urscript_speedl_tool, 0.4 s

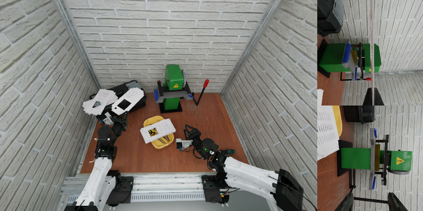R 184 693 367, -44 14 89, -5 -99 13, 45. L -166 610 417, 36 -3 93, -1 -100 -3, 2. Camera 900, 2 79 62, 100 -3 0

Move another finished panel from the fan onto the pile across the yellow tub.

speedl(in_tool([-0.002, -0.001, 0.024, -0.01, -0.01, 0.00]), a=5) # right
rq_move(130) # right
speedl(in_tool([-0.251, -0.005, 0.043, -0.02, -0.64, -0.01]), a=5) # left
rq_move(255) # left
